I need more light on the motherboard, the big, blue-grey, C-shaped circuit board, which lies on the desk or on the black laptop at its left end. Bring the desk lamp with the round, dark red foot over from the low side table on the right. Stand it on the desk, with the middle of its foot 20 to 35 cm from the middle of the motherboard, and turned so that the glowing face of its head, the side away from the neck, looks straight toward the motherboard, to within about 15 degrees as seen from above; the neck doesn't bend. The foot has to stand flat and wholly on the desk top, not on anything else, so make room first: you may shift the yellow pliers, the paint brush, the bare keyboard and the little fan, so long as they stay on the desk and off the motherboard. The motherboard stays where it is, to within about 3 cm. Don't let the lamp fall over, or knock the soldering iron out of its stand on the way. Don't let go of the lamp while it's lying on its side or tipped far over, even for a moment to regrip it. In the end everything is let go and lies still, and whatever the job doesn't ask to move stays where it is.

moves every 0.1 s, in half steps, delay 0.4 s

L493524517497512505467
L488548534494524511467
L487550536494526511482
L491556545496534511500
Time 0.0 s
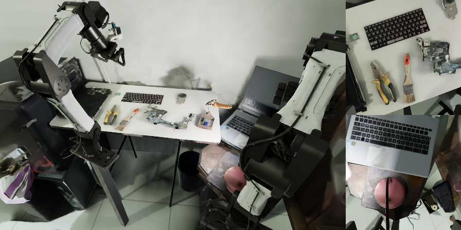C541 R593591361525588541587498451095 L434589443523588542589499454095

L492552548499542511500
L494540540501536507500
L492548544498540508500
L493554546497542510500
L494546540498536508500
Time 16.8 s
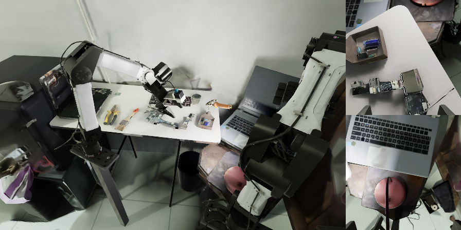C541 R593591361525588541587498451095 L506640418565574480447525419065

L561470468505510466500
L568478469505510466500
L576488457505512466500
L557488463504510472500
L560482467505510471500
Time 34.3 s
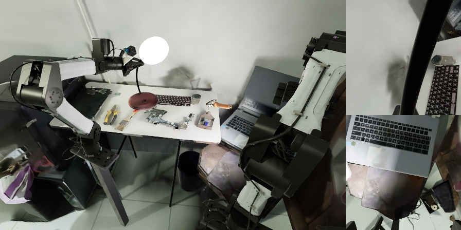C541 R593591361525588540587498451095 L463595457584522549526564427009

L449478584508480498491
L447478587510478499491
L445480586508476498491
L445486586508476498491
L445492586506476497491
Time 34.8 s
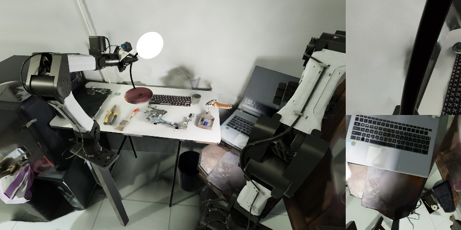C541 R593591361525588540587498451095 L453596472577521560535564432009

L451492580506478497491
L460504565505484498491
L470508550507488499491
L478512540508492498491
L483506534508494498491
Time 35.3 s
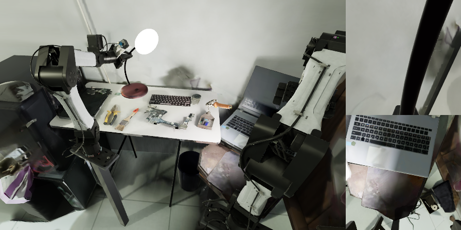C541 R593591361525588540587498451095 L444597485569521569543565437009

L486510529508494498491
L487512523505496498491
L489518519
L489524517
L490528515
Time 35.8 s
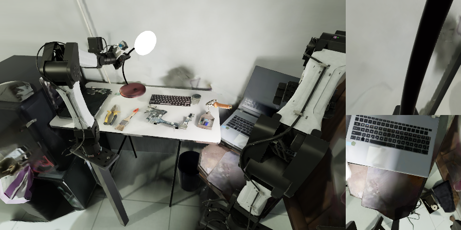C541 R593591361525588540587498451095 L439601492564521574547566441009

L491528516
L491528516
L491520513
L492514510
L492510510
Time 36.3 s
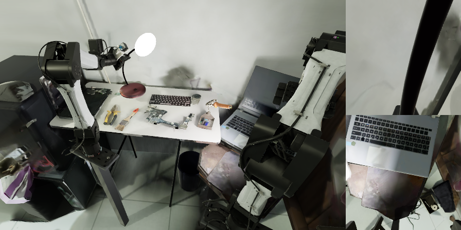C541 R593591361525588540587498451095 L438604494564520574547567442009

L492508510
L493508508
L493510508
L493510508
L493510508
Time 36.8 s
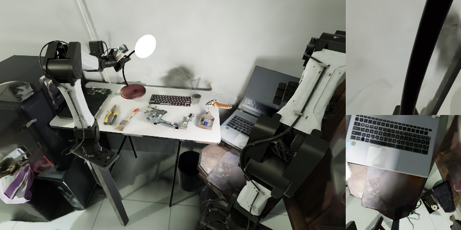C541 R593591361525588540587498451095 L438605495564520575547567442009

L492520510
L492530510499496497491
L490540510
L490544510498494499491
L489542512499494497491
L489536512501494498491
L491534513502494496491
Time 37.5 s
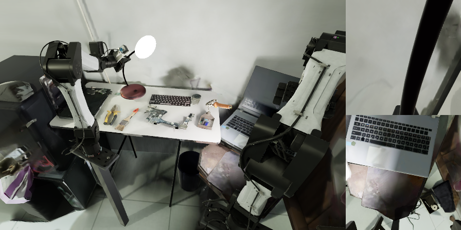C541 R593591361525588540587498451095 L438607495564519575547567443009

L489534512502494496491
L489536512502494496491
L489536512501494498491
L490526510501494498491
L491522509499494497491
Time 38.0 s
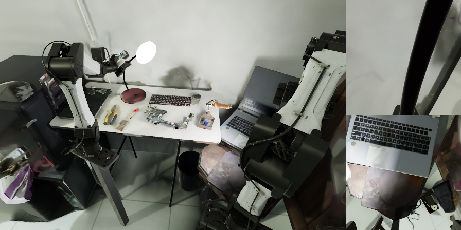C541 R593591361525588540587498451095 L438614495563521575547566442009

L490524506496494498491
L491530504492494498491
L491536504490494497491
L491542504488494498491
L492548502485496498491
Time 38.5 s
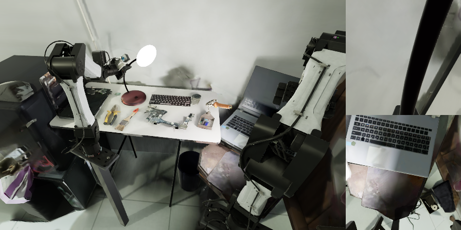C541 R593591361525588540587498451095 L437618495562520576548567443009

L492548502485496498491
L492548502485496498491
L492548502485496498491
L492548502485496498491
L492548502485496498491
L493546501485496498491
L494546499485496498491
L494544499484496500491
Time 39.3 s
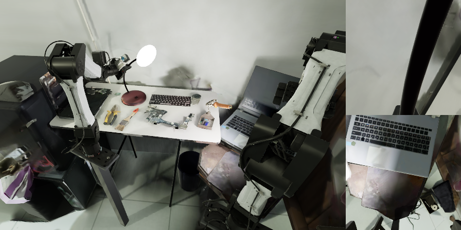C541 R593591361525588540587498451095 L437618495561520576549566443009

L493544496484496500491
L493544496484496500491
L495544497484496500491
L491534500488496500540
L489526503492494502540
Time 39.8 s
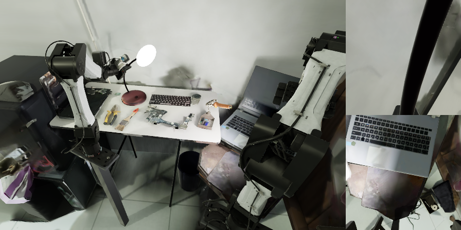C541 R593591361525588540587498451095 L437618496561519577549566444009

L475514479495496502540
L462498454499498502528
L469496453499500502522
L476478448504504502509
L485476448505508503500
L484486441501510503500
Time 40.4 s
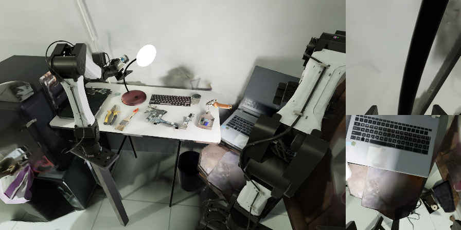C541 R593591361525588540587498451095 L434620496559521578551565444060

L488496455498508504500
L496498461498508504500
L500502463498508504500
L496504461496508503500
L495500463499508502500
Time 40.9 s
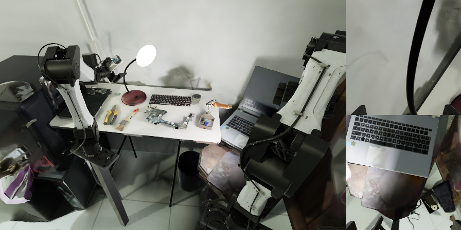C541 R593591361525588540587498451095 L428616489558518580553566447075

L498500467499508502500
L500504468498506504500
L501502469498506504500
L499502470498506504500
L500504475497506501500
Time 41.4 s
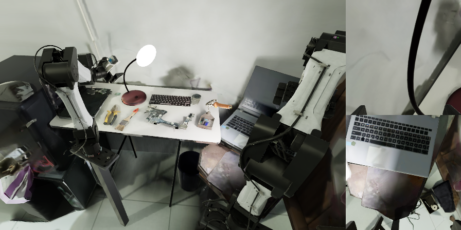C541 R593591361525588540587498451095 L425614484559517579552567447075

L504508480496506503500
L508510482496506503500
L509510484496506503500
L509510484496504503500
L509508484
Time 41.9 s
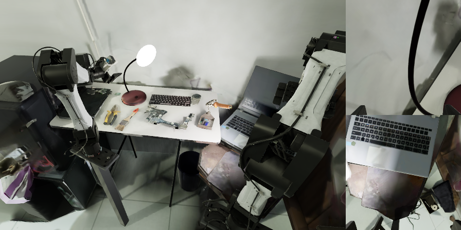C541 R593591361525588540587498451095 L423613481559516579552567447075

L507508483
L506508485
L508508486
L508510486
L508510486
L508510486
L508510486
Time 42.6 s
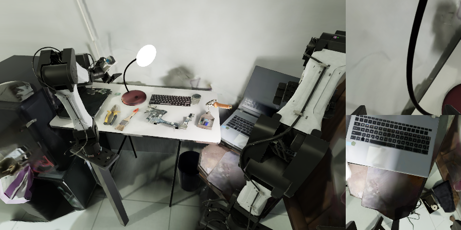C541 R593591361525588540587498451095 L423613481560517578551567447075

L508510486
L507506488
L505504491
L503502495
L504502497
L504502497
L504502497
L504500497
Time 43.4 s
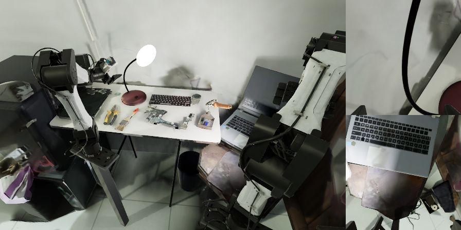C541 R593591361525588540587498451095 L424614480560518578550567446075

L504500497
hold
hold
hold
hold
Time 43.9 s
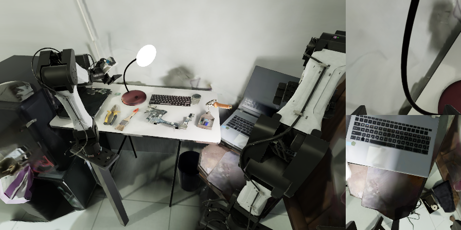C541 R593591361525588540587498451095 L424614479560518578550567445075

hold
hold
hold
hold
hold
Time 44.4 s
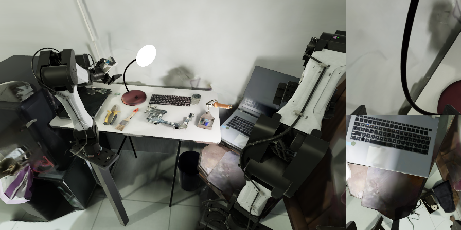C541 R593591361525588540587498451095 L424614479560518578550567445075

hold
hold
hold
hold
hold
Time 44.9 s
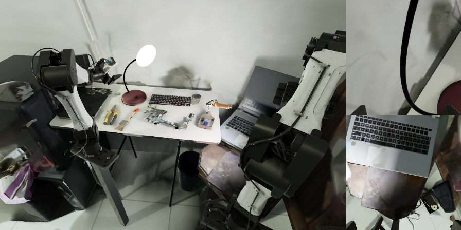C541 R593591361525588540587498451095 L424614479561518577550567445075

done
